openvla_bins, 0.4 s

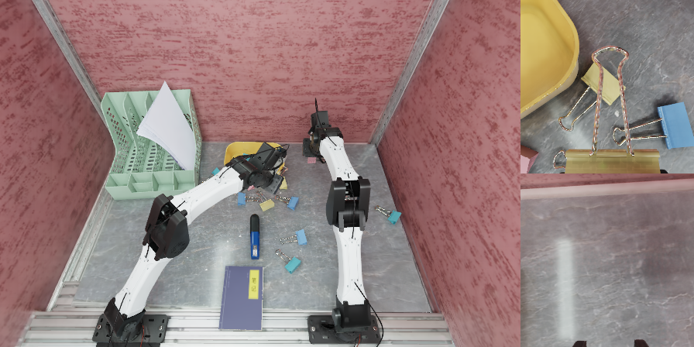R 209 -87 1062, 2 11 99, 100 5 -2, 29. L 46 27 947, 35 13 93, 80 47 -37, 49. Camera 886, 0 -61 -79

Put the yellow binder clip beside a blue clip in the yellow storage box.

128 128 128 128 128 128 32 103 104 145 129 124 113 90
